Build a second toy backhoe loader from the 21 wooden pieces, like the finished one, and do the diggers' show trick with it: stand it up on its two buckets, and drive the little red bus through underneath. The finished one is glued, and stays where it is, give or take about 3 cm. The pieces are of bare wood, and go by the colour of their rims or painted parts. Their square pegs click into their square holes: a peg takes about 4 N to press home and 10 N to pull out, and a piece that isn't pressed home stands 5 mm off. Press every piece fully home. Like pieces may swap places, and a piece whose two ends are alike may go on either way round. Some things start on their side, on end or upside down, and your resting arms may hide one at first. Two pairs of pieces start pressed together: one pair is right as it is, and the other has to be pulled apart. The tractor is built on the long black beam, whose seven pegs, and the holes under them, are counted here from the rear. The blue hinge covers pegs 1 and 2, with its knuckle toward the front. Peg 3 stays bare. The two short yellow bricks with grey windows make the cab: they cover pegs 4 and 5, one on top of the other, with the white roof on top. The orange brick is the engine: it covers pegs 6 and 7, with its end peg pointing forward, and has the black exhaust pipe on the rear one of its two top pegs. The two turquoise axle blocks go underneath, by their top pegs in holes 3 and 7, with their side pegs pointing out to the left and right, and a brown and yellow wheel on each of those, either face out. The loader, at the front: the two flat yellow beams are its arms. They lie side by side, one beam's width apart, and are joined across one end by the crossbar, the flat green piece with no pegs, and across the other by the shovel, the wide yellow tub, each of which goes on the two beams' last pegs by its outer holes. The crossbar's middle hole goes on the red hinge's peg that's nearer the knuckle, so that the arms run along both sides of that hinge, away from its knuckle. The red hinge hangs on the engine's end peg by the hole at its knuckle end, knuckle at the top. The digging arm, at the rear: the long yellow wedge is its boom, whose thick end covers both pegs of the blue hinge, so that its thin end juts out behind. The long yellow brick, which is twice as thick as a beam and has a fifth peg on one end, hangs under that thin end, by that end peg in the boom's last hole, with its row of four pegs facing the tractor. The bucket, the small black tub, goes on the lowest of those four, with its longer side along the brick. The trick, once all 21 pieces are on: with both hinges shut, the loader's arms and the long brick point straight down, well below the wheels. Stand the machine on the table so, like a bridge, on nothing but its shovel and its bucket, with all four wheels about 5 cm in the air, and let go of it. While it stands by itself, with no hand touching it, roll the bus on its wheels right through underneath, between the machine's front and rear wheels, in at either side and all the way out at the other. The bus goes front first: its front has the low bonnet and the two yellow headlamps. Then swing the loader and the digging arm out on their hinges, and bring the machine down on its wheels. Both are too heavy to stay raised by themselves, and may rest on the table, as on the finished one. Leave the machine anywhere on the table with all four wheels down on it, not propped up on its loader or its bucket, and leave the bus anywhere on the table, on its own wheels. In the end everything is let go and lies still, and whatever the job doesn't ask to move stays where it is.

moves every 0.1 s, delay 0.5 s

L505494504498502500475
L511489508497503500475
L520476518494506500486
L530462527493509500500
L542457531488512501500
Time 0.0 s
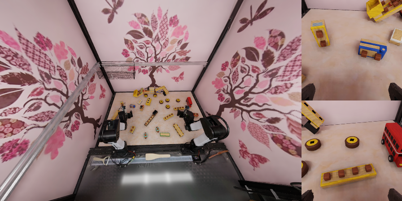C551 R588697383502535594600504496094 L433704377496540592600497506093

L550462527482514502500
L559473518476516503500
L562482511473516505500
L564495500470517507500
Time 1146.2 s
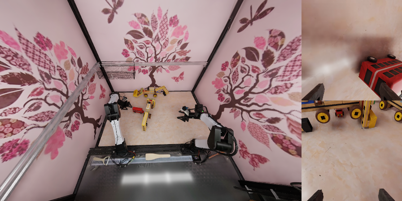C551 R566684358423553535541499591069 L437708390559581506581441502069

L502501498
L502500499
hold
hold
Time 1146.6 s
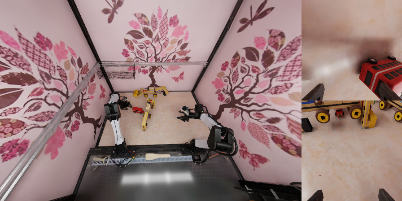C551 R566684358423553535541499591069 L437708391559580506580441502069

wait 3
L501500499500500500460
L501500499500500500460
L500500499500500500460
L500499499500500500470
L500499499500500500479
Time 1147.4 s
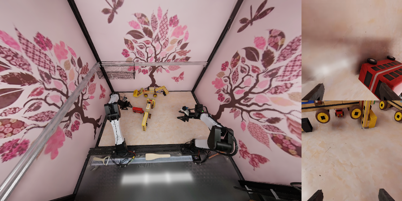C551 R566684358423553535541499591069 L437709391560580506580440503069

hold
hold
hold
hold
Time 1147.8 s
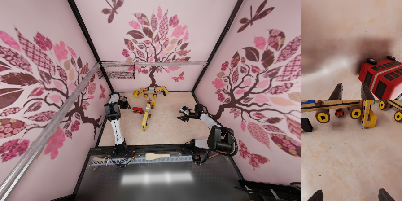C551 R566684358423553535541499591069 L437709391560580506580440503003

L503499499
L505499498
L507499498
L509496500
L511493501503500501500
L512490502504500501500
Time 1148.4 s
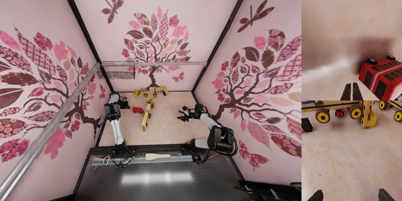C551 R566684358423553535541499591069 L437709390560580505580440504000

L513487502505500501500
L513484503506500501500
L515483503506500501500
L516484503506500501500
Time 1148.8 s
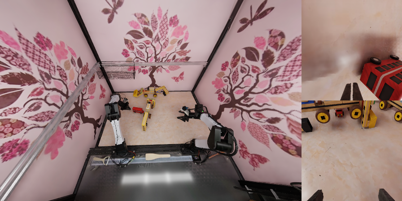C551 R566684358423553535541499591069 L439712388561579503579439506000

L517485503506500501500
L518485503506500501500
L520485503506500501500
L522485503506500501500
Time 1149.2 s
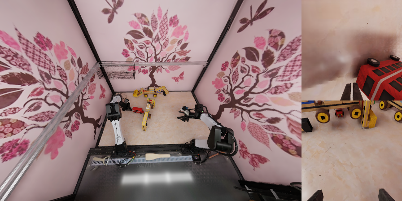C551 R566684358423553535541499591069 L443713387561579502579439507000

L524485502505500501500
L524485502505500501500
L524485503506499500500
L523486503506499500500
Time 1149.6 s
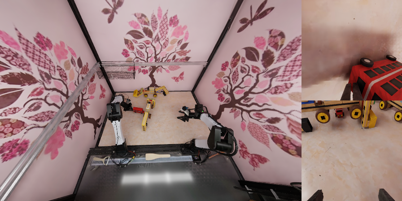C551 R566684358423553535541499591069 L449713386560580502579439506000

L523486503506499500500
L523485504506499500500
L524485503506499500500
L524485503506499500500
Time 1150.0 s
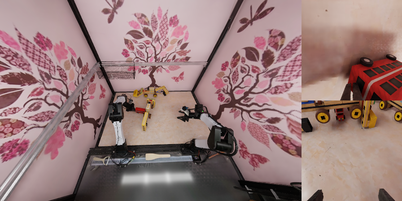C551 R566684358423553535541499591069 L456712384560580502580440506000

L525485503506499500500
L525486503506499500500
L524486503506499500500
L524486503506499500500
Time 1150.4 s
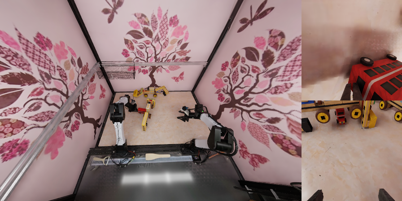C551 R566684358423553535541499591069 L464712382560580502580440506000

L523485504506499500500
L524485504506499500500
L522485504506499500500
L519486504506499500500
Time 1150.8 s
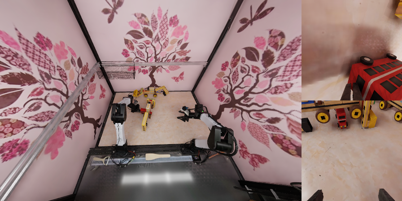C551 R566684358423553535541499591069 L470712381560580501580440506000

L515486506506499500500
L512486507506499501500
L507486507507499501500
L504487507507499501500
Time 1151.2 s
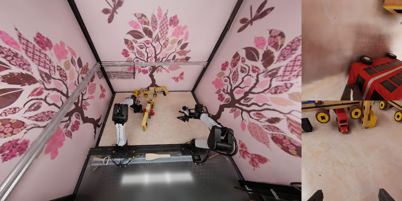C551 R566684358423553535541499591069 L478712379560580501580440507000

L502487508507500501500
L501487508507500501500
L501487508507500501500
L501487508507500501500
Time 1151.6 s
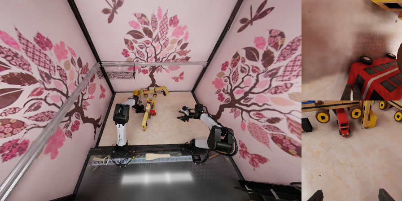C551 R566684358423553535541499591069 L483712378561580501579440507000

L501487508507500501500
L500487508507500501500
L501487507506500501500
L500487507506500501500
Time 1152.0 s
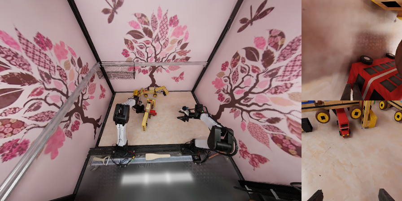C551 R566684358423553535541499591069 L483712378561579501579439508000

L500487507506500501500
L500487507506500501500
L501487507506500501500
L501487507506500501500
L500488507506500501500
L500490506506501501500
L500491506505501501500
L500491506505501501500
L500491506505501501500
L500491506505501501500
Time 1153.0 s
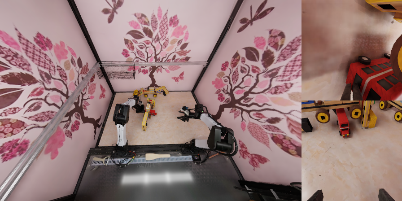C551 R566684358423553535541499591069 L483711379561579502579439507000

L500491506505501501500
L500491506505501501500
L500493506505501501500
L500495505504500501500
L501498504
L501499503
L500501502
L500501502
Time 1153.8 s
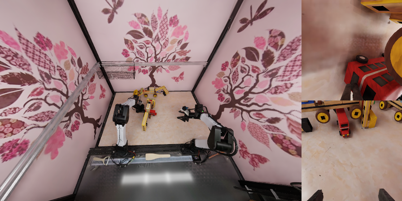C551 R566684358423553535541499591069 L483710379561579504579439506000

L500501502
R493501505499498499489 L491500504
R486503510499497499489 L483498506
R473504520499494498494 L472496509
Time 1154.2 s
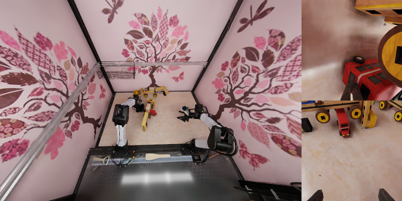C551 R566684358423553535541499591069 L483709380560579505579439504000

R465507529499494498500 L464495510
R451509537500494497500 L459496509
R442510541501494497500 L460500505
R433510539502495498500 L469504501496501500500
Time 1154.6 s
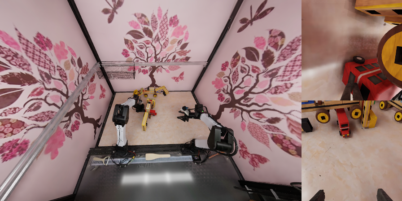C551 R564684358422553534539499592059 L483708380560580505580439503000

R430509537503497499500 L476509498494502500500
R435514530503499500500 L487514494493502499500
R441519526503501501500 L494514494494502499500
R460524522504503501500 L497514494494501499500
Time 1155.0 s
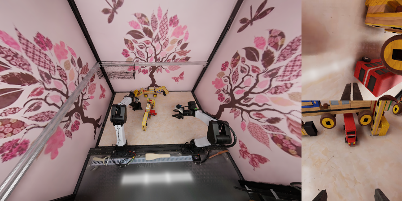C551 R548687364419554522527502596059 L471703385560580511580440502000

R475526519504505501500 L498514496495500499500
R487520517505505501500 L498514497495500499500
R491518513504505501500 L498514497495499499500
R495515507503503500500 L498514497495499499500
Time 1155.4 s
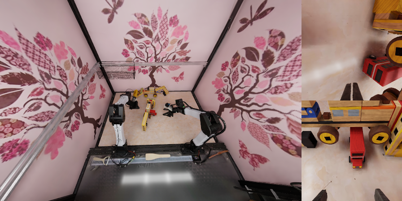C551 R528691368418555514518502598059 L466702386559580510580441501000

R497512504502503499500 L498514497495499499500
R499509503502503499500 L498514497495499499500
R499509503501502499500 L498513497495499499500
R500509501 L498513497495499499500
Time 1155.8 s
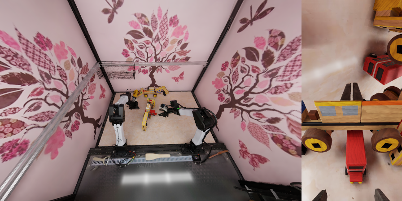C551 R519698372417553516519501598059 L466702385559580509580441501000

R500510501 L498509498496499499500
R500509501 L498506498497499499500
R500509501 L499505498
R500509501 L499504499
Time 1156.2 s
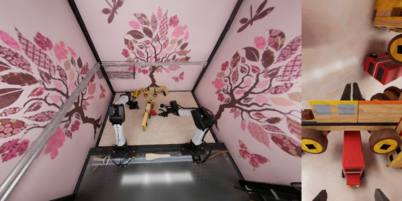C551 R518699373417553517520500598059 L465702385559580508580441501000

R500509501 L499504498
R500509501 L499504498
R500509501 L499504499
R500507500 L499505499
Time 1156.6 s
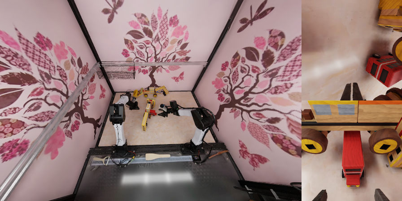C551 R518699373417553517520500598059 L465704385559580507580441502000

R500504501 L499504499
L499504499
L499504499
L499504499
L499504499
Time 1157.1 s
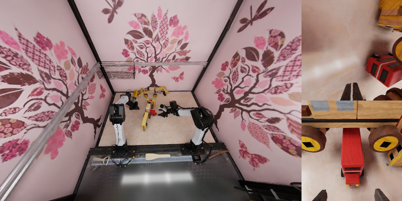C551 R518701373417553518521500598059 L465704385559580507580441502000

L499504499
hold
hold
hold
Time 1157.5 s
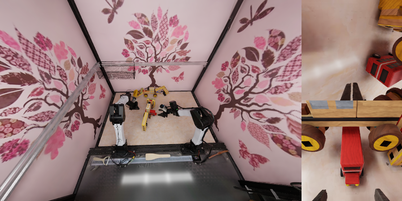C551 R518701373417553518521499598059 L465704385559580507580441502000

hold
R494501501
R488502502
R479504506500499500500
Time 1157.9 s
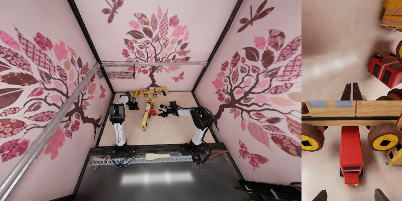C551 R518702373418554518521499598059 L465705385559580507580441503000

R472502511501498500500
R469499516503499501500
R470497517504499502500
R477496514503500502500
R483496514503501502500
R488494513503502502500
R490492512504502502500
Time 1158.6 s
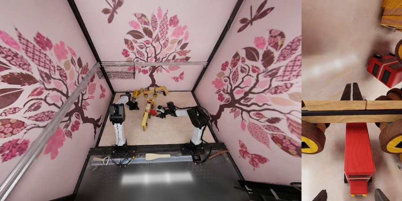C551 R511707373418556514518502598059 L465705385560580506580440504000

R492491510504501502500
R494489510504501502500
R495489510503500502500
R496489510503500502500
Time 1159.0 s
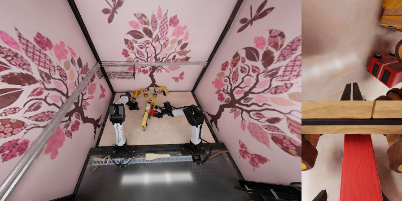C551 R505709374418556514518502598059 L465705385560580506580440504000

R496490509503500502500
R497491508
R497491507
R497491507
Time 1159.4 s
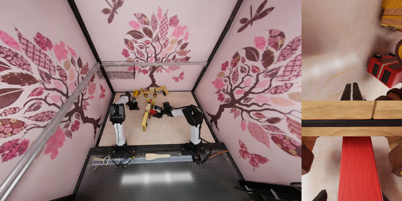C551 R505709374418555515519501598059 L465705385560580506580440504000

R497491507
R497491507
R497491507
R497491507
R498493505
R499496503
R500498501
R500498501
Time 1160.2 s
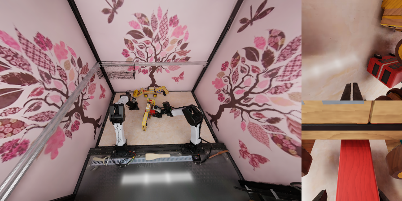C551 R504709375418555515519501598059 L465705385560580506580440504000

R500499501
R500498501
R500498501
R500498501
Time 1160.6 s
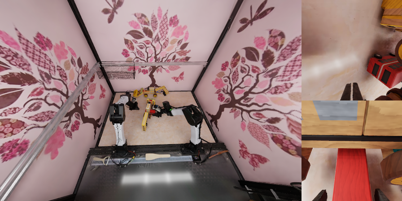C551 R503707376417554516519499598059 L465705385560580506580440504000

R500498501
R500498501
hold
hold
R500499501500500500460
R500499501500500500460
R501499501500500500460
R501500500500500500465
R500500500500500500465
R500500500500500500465
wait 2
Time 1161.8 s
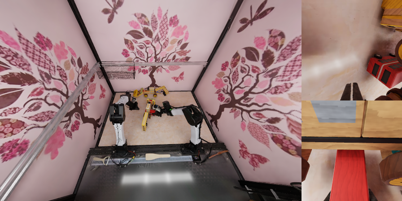C551 R503707377417554516519499598036 L465705385560580506580440504000

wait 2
R505500499
R510501498500501500490
R516502494
R522503490500502500490
R528503488
R530504486
R529504486
R529504485
R530505485
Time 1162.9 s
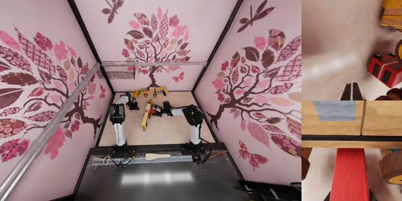C551 R505707376417553517519499598036 L465705385560580506580440504000

R530504484
R530504484
R530504484
R530504485
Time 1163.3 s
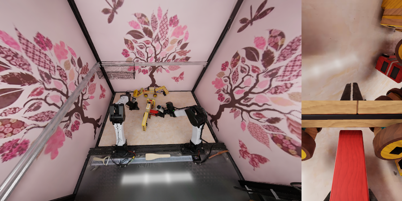C551 R513707375417552519522499598036 L465705385560580506580440504000

R530504484
R527504485
R524504486
R518504487
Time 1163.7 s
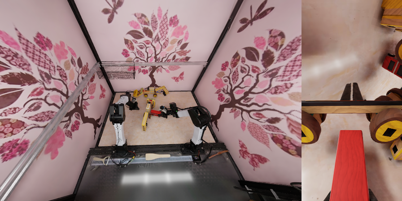C551 R520707373417552519522499598036 L465705385560580506580440504000

R516504487
R512504488
R509504489
R506504489
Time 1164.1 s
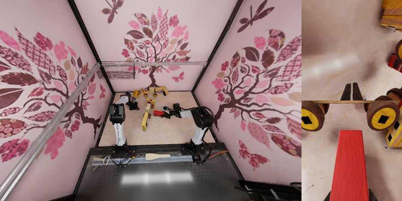C551 R528707371417552519522499598036 L465705385560580506580440504000

R506504490
R506504490
R506504490
R506504490
